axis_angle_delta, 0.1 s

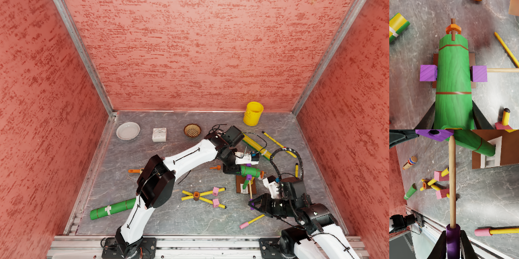R 134 -174 112, 30 65 -70, -10 -71 -70, 14. L 278 -136 128, -5 -54 -84, -100 9 0, 38. Camera -116 61 883, 63 -1 -77, 0 -100 1

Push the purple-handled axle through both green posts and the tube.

right position: -0.4 0.1 0.0; rotation: 0.13 0.84 -0.53 0.3; gripper: 0.0
left position: 0.0 0.0 0.0; rotation: -0.67 -0.10 -0.73 0.1; gripper: 0.0
